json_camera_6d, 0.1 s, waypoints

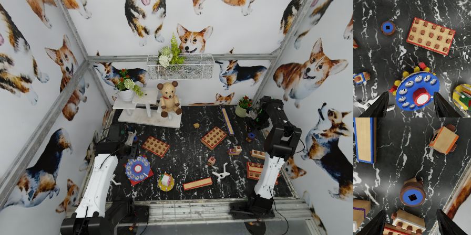R 492 80 961, 1 62 79, 96 -22 16, 70. L -229 173 775, 8 24 97, 99 13 -11, 60. Camera 884, 0 -65 -76
{"right": {"position": [0.492, 0.080, 0.961], "rotation": [-0.270, -0.756, 0.596, 0.963, -0.217, 0.162], "gripper": 0.070}, "left": {"position": [-0.229, 0.173, 0.775], "rotation": [0.151, -0.963, 0.224, 0.986, 0.129, -0.110], "gripper": 0.060}}

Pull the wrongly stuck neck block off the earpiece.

{"right": {"position": [0.496, 0.093, 0.968], "rotation": [-0.280, -0.727, 0.627, 0.960, -0.217, 0.177], "gripper": 0.070}, "left": {"position": [-0.230, 0.174, 0.775], "rotation": [0.153, -0.962, 0.225, 0.985, 0.131, -0.109], "gripper": 0.060}}
